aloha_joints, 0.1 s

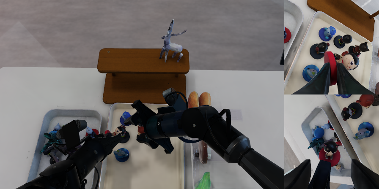R joints 39 100 -80 34 41 56, 308 50 202, 22 66 -71, -49 -55 -67, 49. L joints -44 74 -41 49 26 -109, 294 129 167, 70 -21 -69, 25 -83 50, 9. Camera 5 -12 866, 52 7 -85, 6 -100 -4
[-0.772, 1.286, -0.717, 0.861, 0.462, -1.896, 0.09, 0.684, 1.738, -1.400, 0.593, 0.713, 0.972, 0.49]

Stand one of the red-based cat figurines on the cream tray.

[-0.776, 1.267, -0.714, 0.859, 0.450, -1.891, 0.00, 0.688, 1.741, -1.399, 0.608, 0.707, 0.957, 0.50]
